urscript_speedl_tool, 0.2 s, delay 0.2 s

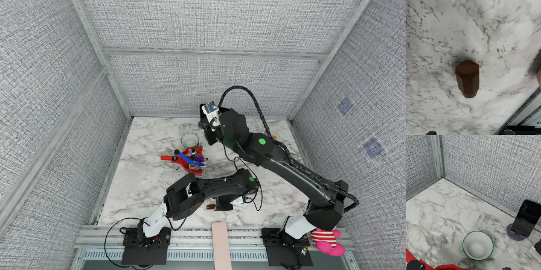R 24 492 439, -51 38 77, 81 -9 58, 23. L 77 806 228, -40 91 -3, 7 0 -100, 48. Camera 882, 2 79 62, 100 -2 0

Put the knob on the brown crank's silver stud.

speedl(in_tool([0.000, 0.000, 0.000, 0.00, 0.00, 0.00]), a=5) # right
rq_move(193) # right
speedl(in_tool([0.014, 0.001, 0.058, -0.03, 0.01, -0.02]), a=5) # left
rq_move(130) # left
